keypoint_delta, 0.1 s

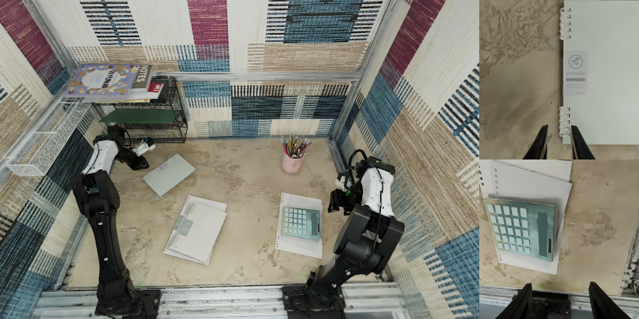R 352 762 374, -17 99 0, 98 17 -10, 60. L -440 837 646, 28 91 30, 73 0 -68, 24. Camera 905, 0 78 63, 100 0 0

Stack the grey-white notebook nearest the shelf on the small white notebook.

R500500500496499500504501500 L500504500502500498502501498
